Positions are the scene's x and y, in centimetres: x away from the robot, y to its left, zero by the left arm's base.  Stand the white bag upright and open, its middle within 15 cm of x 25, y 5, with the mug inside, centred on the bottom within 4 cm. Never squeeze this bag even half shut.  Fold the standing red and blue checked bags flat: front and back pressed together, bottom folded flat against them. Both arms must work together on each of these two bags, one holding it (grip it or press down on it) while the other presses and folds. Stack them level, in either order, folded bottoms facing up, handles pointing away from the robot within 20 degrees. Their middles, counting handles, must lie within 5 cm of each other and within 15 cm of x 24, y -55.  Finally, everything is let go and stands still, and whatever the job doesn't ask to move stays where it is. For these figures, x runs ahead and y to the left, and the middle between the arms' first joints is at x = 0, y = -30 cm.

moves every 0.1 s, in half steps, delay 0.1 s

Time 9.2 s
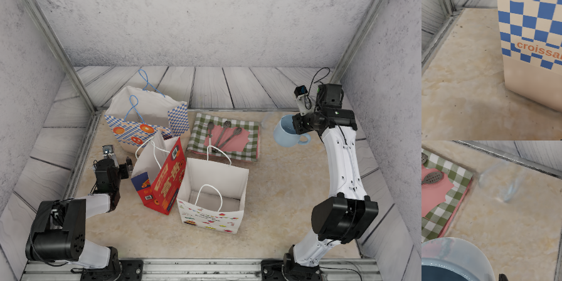C555 R580666387494578562595485528012 L406715375476544586597508523092

R435430416512476503490
R439438417512478503490
R441438415512478503490
R443438411512478503490
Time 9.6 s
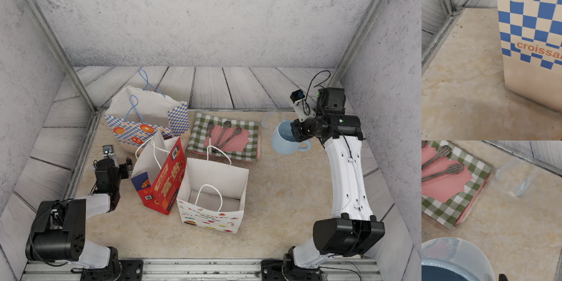C555 R573660374489579561592484537012 L406715375476544586597508523092

R445442417512480503490
R447442415512480503490
R447444411510482503490
R453448418510484503490
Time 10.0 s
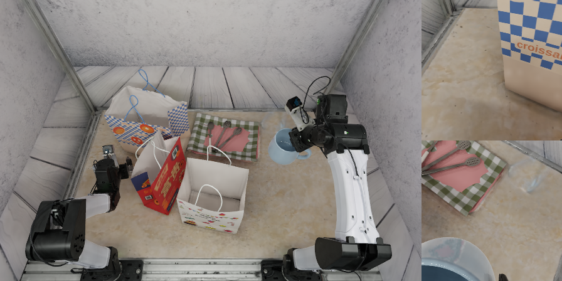C555 R568656364486579560589483543012 L406715375476544586597508523092

R455446414510484501490
R461444413510486499490
R468446425512488499490
R468444423512488499490
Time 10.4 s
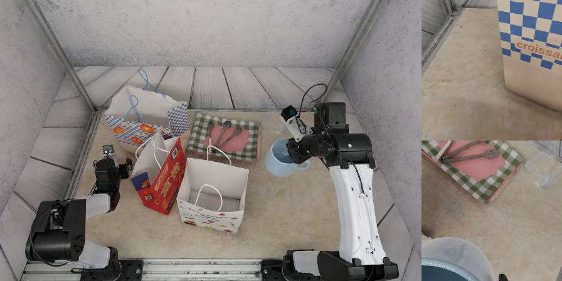C555 R562652351483581556584482551012 L406715375476544586597508523092

R468450425510488501490
R466454427508488501490
R476462448510492503490
R480464454510496505490
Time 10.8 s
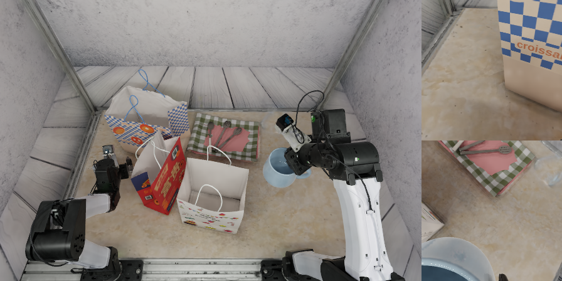C555 R558649342482582554580481556012 L406715375476544586597508523092

R481466460510496505490
R477464462510496505490
R481462464511496507490
R485464469511498507490
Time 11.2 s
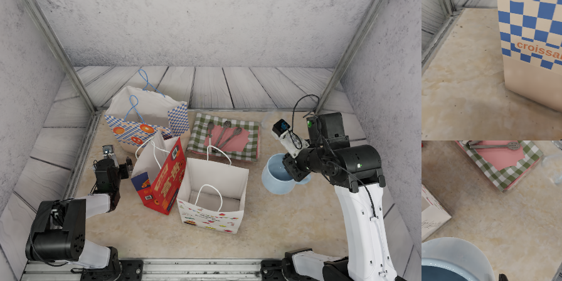C555 R555647337481584552578480560012 L406715375476544586597508523092

R486468471511498507490
R484468473513498509490
R486468473513498509490
R486466473513498509490
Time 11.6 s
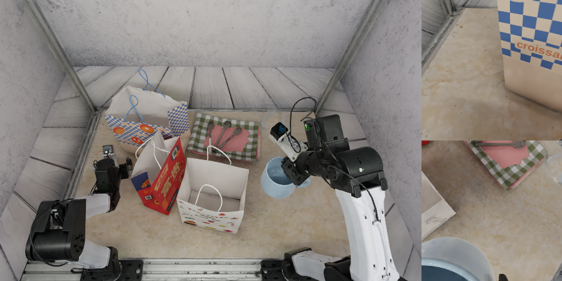C555 R554647334481584551576480561012 L406715375476544586597508523092

R490468479513498509490
R491470485513500509490
R493472489513502509490
R493472489513500509490
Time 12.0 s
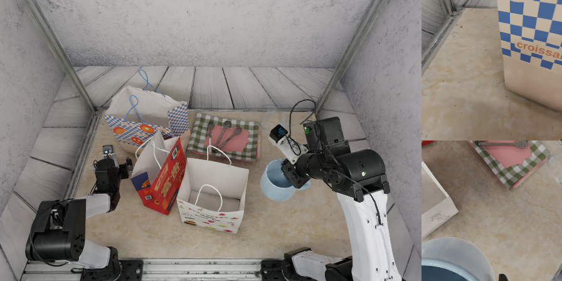C555 R554646333481584550576480562012 L406715375476544586597508523092

R493472491513500509490
R493472491513500509490
R493470491513500509490
R493472493513500509490
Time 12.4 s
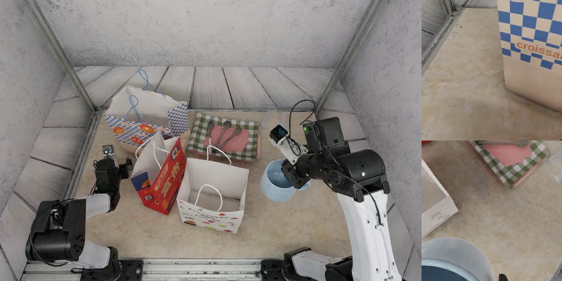C555 R554646332481584550576480562012 L406715375476544586597508523092

R491472493513500511490
R491474493513500509490
R491474493513500509490
R491474493513500509490
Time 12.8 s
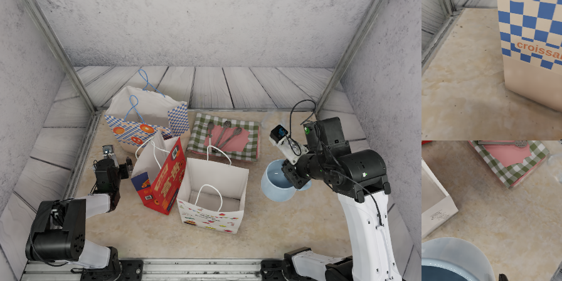C555 R554646332481584550576480562012 L406715375476544586597508523092

R493474493513500511490
R493474493513500511490
R492476495513500509490
R490478499511500509490
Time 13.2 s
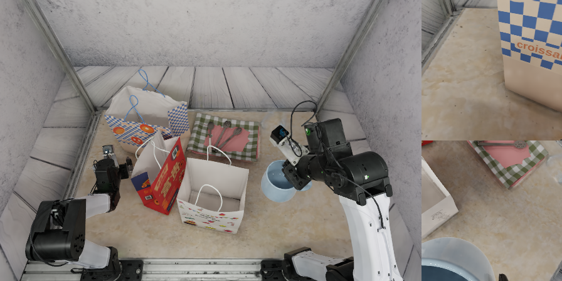C555 R554645331481584552576479561012 L406715375476544586597508523092

R490480501509500509490
R492480501509500509490
R492482501509500509490
R492482501509500509490
R492482501509500509490
R492482501509500509490
R492482501509500509490
R492482501509498507490
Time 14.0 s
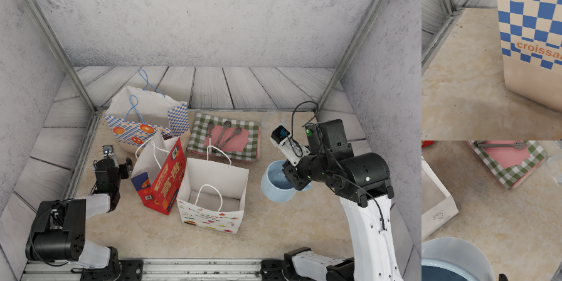C555 R554645331481583552577480561012 L406715375476544586597508523092

R492484503507498507490
R494490503506498504490
R494492505
R496494506
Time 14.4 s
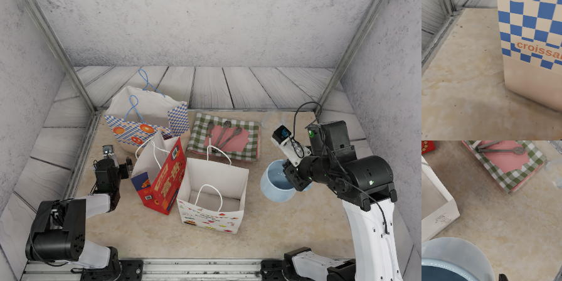C555 R553643331479582554577480561012 L406715375476544586597508523092

R496494506
R465492511507484509490
R434492517509468515490
R439494515509470513490
R426494520509464515490
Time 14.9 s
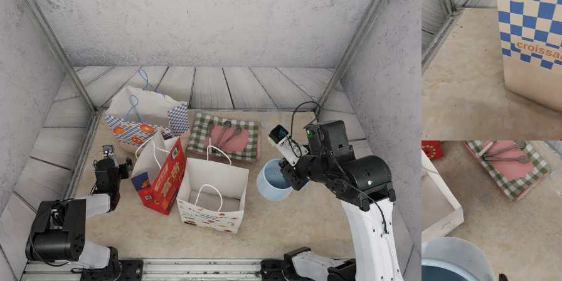C555 R549643331472580554574481565012 L406715375476544586597508523092

R418492523509460517490
R426494524509464515490
R416498525507460517490
R408500525508456519490
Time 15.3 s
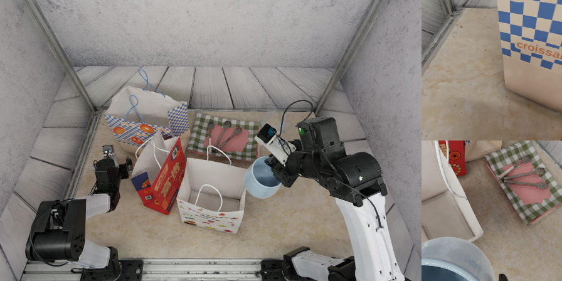C555 R540642333459576551564484575012 L406715375476544586597508523092

R420498520507462515490
R414498519509460517490
R408498519509456517490
R419498513509462515490
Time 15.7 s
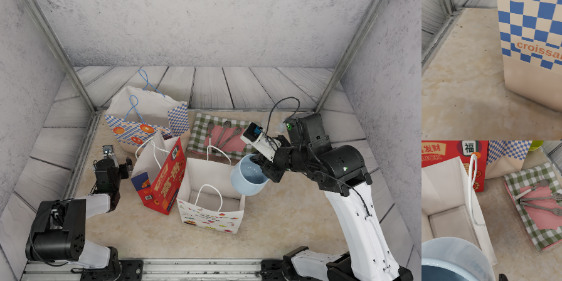C555 R528642336444571543549486586012 L406715375476544586597508523092

R422508516507468511490
R427514514507474507490
R430526518508482501490
R436536525508492497490
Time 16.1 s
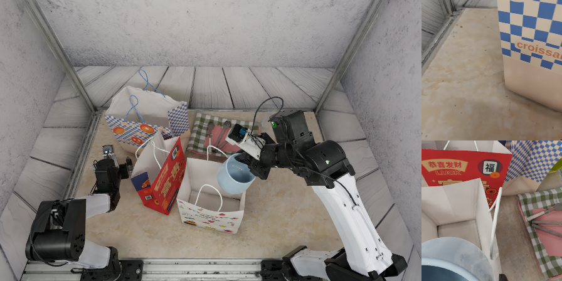C555 R518644337437568537538486591012 L406715375476544586597508523092

R446546526509500493490
R452548526509506493490
R462546521512510495490
R472542518514512497490
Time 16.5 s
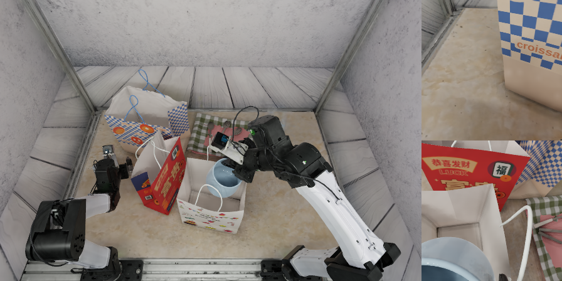C555 R511652337439571536535483592012 L406715375476544586597508523092

R481546514516514499490
R483542511518514501490
R483544511518514501490
R481550512516514501490
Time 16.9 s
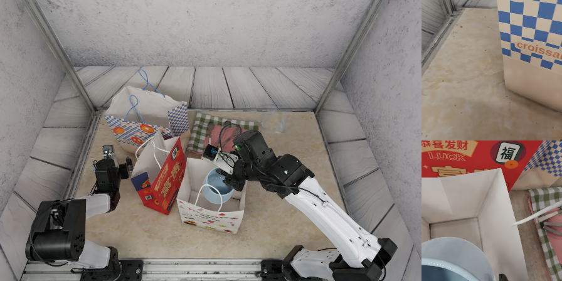C555 R507666336446574540538479590012 L406715375476544586597508523092

R483558515512516499490
R485562513510516499490
R489534515512514503490
R489534517508514501490
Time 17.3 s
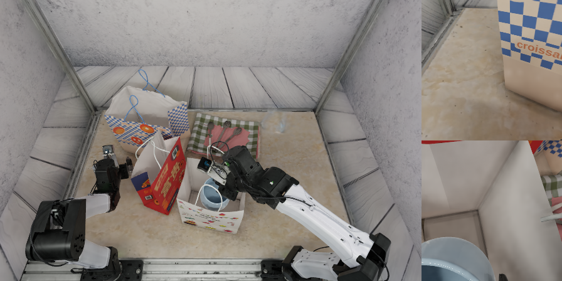C555 R506678336451577542540477589012 L406715375476544586597508523092

R488540519506514498490
R487554517502512496490
R489578515497514490490
R491590517493516485490
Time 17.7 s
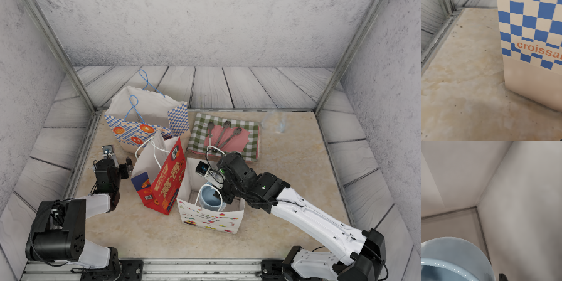C555 R505687336456579544544477587012 L406715375476544586597508523092

R493570515495514488490
R495568516495514490490
R495570516495516488490
R497560514497514490490
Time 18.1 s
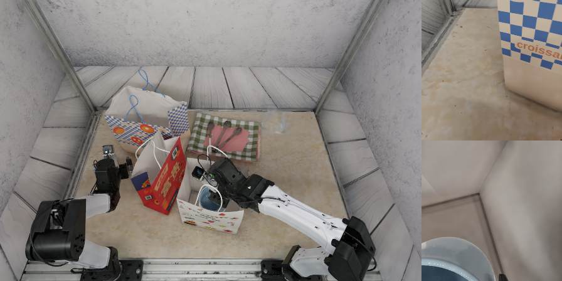C555 R504697337463583541547478586012 L406715375476544586597508523092

R499572510493512487490
R501578510493514485490
R501586510491514483490
R503592508491512483490
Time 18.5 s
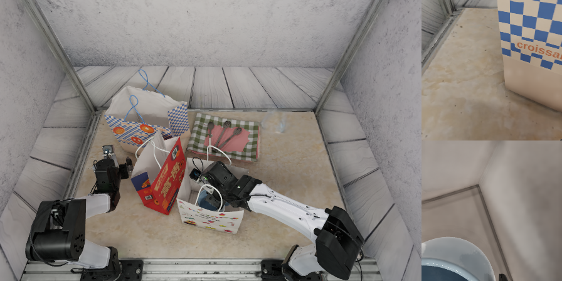C555 R503708338470587539551480584012 L406715375476544586597508523092

R506580504493510485490
R506566504495508488490
R506550504497506490490
R508544503499506490490
